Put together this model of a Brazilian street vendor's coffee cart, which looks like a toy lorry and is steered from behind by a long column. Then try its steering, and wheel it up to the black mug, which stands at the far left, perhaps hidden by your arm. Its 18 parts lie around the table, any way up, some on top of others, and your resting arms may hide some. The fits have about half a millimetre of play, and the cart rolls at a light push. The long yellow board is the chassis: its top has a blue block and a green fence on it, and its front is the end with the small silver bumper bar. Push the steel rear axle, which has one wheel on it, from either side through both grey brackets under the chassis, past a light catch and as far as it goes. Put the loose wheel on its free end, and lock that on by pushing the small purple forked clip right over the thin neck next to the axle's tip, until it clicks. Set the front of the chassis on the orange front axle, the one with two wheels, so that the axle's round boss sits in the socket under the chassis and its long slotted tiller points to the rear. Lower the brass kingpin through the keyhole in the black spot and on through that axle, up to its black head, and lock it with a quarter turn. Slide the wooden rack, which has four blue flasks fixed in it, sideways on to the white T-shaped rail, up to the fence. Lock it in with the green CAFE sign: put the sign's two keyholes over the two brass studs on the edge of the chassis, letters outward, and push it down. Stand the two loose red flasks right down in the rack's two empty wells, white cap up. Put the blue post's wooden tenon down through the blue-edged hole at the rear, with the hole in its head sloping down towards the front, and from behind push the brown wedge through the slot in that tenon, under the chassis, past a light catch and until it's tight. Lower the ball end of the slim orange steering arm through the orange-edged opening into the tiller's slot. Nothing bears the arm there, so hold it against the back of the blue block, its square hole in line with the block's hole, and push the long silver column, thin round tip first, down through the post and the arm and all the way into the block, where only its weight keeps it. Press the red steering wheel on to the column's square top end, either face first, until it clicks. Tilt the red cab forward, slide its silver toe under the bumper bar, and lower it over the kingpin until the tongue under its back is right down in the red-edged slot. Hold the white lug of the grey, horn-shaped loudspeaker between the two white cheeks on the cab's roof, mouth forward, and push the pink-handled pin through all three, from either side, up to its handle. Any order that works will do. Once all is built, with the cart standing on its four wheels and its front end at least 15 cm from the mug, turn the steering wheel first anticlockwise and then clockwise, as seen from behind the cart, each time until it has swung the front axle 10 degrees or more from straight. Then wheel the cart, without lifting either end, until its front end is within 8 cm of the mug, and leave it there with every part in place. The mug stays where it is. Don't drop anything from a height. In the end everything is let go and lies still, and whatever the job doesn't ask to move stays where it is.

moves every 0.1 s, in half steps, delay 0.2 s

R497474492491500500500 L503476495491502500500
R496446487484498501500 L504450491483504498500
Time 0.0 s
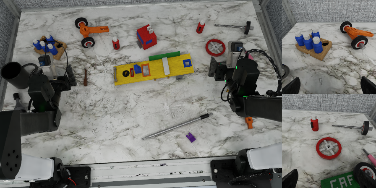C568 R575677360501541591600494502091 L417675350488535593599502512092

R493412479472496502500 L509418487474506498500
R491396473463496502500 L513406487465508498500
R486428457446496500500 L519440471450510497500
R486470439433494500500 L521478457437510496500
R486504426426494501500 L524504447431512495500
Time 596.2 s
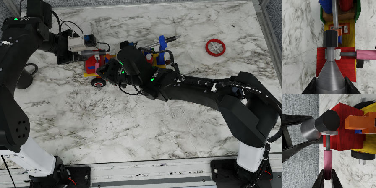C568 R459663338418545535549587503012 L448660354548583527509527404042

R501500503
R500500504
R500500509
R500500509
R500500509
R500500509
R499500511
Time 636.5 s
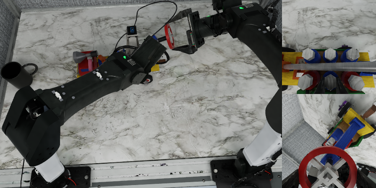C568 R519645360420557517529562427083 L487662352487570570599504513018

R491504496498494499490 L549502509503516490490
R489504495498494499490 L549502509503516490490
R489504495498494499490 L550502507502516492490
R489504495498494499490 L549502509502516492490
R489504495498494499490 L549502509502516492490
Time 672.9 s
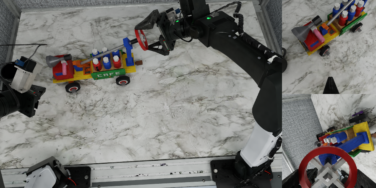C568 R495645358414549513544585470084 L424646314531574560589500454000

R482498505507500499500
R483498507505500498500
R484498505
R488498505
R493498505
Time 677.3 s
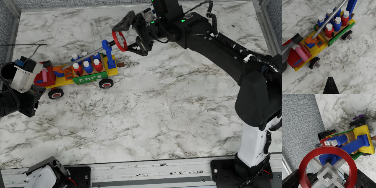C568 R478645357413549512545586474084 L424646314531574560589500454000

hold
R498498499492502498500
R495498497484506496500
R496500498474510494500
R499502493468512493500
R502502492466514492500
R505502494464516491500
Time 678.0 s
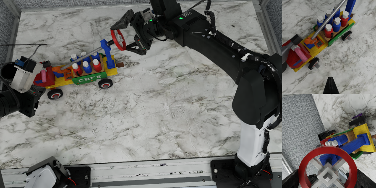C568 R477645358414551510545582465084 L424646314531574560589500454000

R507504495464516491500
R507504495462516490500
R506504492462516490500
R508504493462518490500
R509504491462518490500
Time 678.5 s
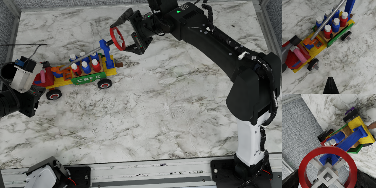C568 R477645358418556507544572446084 L424646314531574560589500454000

R509504491462518490500
R508504493462518490500
R509504491461518489500
R511504492461518489500
R511504492461518489500
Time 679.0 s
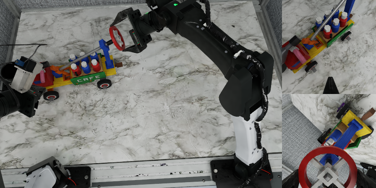C568 R476645358421561504541557429084 L424646314531574560589500454000

R512504490461518489500
R513504491461518489500
R510504489464516491500
R509504487468514493500
R504504484476510495500
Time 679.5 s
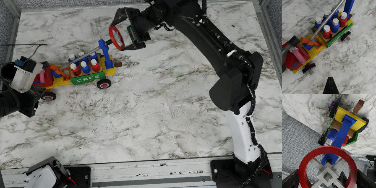C568 R476645358424565499536541416084 L424646314531574560589500454000

R497504483482508496500
R496502487488504496500
R494502486490504497500
R493502487492504498500
R493502487492504498500
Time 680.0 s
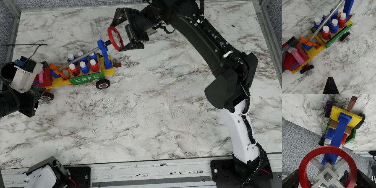C568 R475645357425566498533534412084 L424646314531574560589500454000

R492504489495504497500
R496504491495502497500
R499504493
R503504495
R505504494
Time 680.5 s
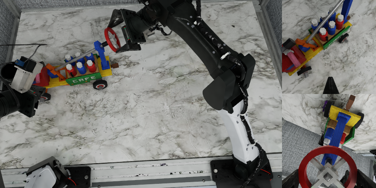C568 R472644356425566498532533411084 L424646314531574560589500454000

R505504494
R505504494
R505504494
R504504496
R504502496
R504502496
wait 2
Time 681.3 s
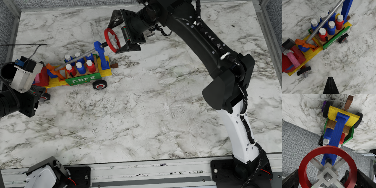C568 R473645356425567497532532411084 L424646314531574560589500454000

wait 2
R498502499506498501500
R492502498512494504500
R494500499516492504500
R496500500519490503500
R496500498521490502500
R496498498521490502500
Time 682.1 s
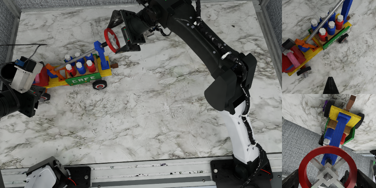C568 R472645356424565498532535412084 L424646314531574560589500454000

R496498498517492502500
R496498500513494500500
R498498499510496498514
R498498499507498499507
R498498499507498499505
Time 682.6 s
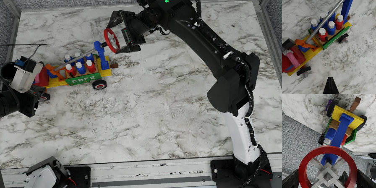C568 R472645356423564499535541415086 L424646314531574560589500454000

R496496498506498501500
R497488501508498502500
R497484501507498504500
R497484501
R498484499
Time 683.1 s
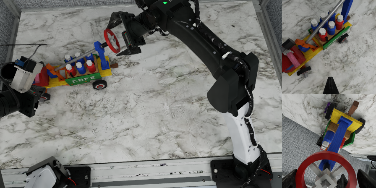C568 R472647356425566500536541417090 L424646314531574560589500454000

R500488500
R500492500
hold
hold
hold
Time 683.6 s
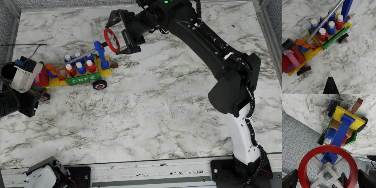C568 R472645356424565501536544418090 L424646314531574560589500454000

hold
R503500499
R504500500
R507496499
R509490500
R513486500
R518484500
R521480497
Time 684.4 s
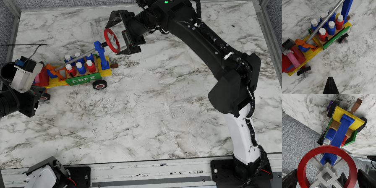C568 R472645356424565501536544418090 L424646314531574560589500454000

R528480498
R532478498
R535474497
R538468495
R543460495
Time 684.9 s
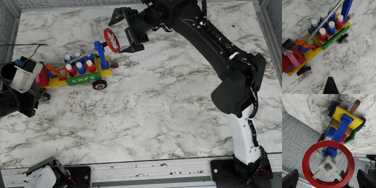C568 R475642356424565501536544418090 L424646314531574560589500454000

R532466494
R521472495
R508482493
R503486495
R503488495
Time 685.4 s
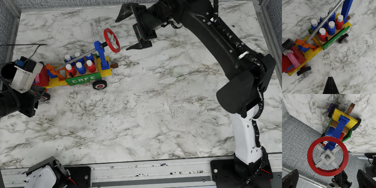C568 R481639356424565501536544418090 L424646314531574560589500454000

R502488496
R502492496
R503494499
hold
hold
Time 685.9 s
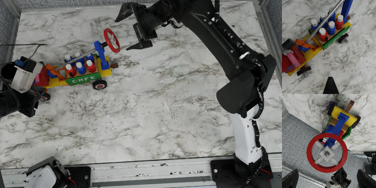C568 R481637355424565500537544418090 L424646314531574560589500454000

R501504503
hold
hold
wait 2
R504492500 L500500500500500500540
R510482498 L500500500500500500540
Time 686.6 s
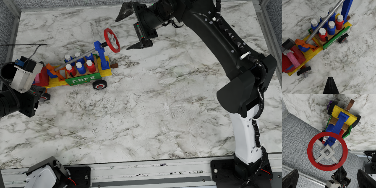C568 R481637355423564500537544418090 L424646314531574560589500454000

R519474498 L500500500500500500540
R523476498 L500500500500500500540
R524482496 L500500500500500500540
R521490497495498497500 L500500500500500500524
R515500496495496497500 L500500500500500500509
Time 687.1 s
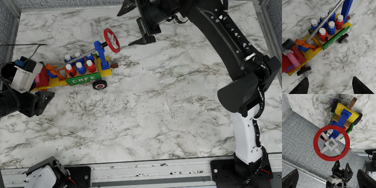C568 R484629355422563503535546419090 L424646314531574560589500454082

R508518497492496494500
R506532501488498492500
R505534503488498492500
R508530502488500492500
R510522503491500496500
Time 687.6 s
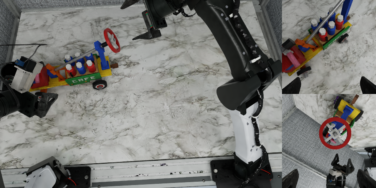C568 R487624355422562503536548420090 L424646314531574560589500454090

R508524502491500496500
R504528502491498496500
R499528502491498496500
R496526503493498496500
R496530504493500496500
